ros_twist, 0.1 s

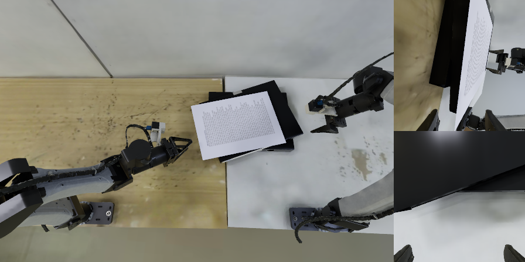R 337 -400 73, 0 47 -88, 100 0 0, 87. L 226 52 99, 44 -81 -37, 19 -32 93, 47. Camera 57 3 737, 33 2 -95, 2 -100 -2

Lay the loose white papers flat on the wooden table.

right_twist: {linear: {x: 0.000, y: 0.000, z: 0.000}, angular: {x: 0.00, y: 0.00, z: 0.00}}
right_gripper: {position: 0.086}
left_twist: {linear: {x: 0.048, y: -0.071, z: -0.050}, angular: {x: -0.03, y: 0.01, z: 0.04}}
left_gripper: {position: 0.046}
